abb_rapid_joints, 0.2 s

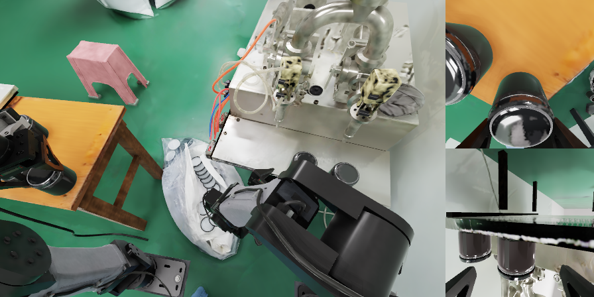R joints 59 118 54 -46 70 -68, 263 -90 28, 74 -59 -33, 62 78 -1, 91. L joints 52 85 89 -93 1 16, 149 421 216, 2 1 -100, 59 -80 1, 62. Camera 51 -1 582, 47 15 -87, 16 -98 -8
T_ROB_R: MoveAbsJ [59.2,118.3,53.9,-46.4,69.8,-67.7], vmax, fine, tool0;
T_ROB_R: g_MoveTo 90.8;
T_ROB_L: MoveAbsJ [52.0,84.7,89.2,-93.0,1.4,15.8], vmax, fine, tool0;
T_ROB_L: g_MoveTo 61.9;

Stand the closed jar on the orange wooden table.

T_ROB_R: MoveAbsJ [59.2,118.2,53.9,-46.3,69.8,-67.8], vmax, fine, tool0;
T_ROB_R: g_MoveTo 91.8;
T_ROB_L: MoveAbsJ [52.2,84.4,88.9,-92.0,1.5,15.9], vmax, fine, tool0;
T_ROB_L: g_MoveTo 46.3;
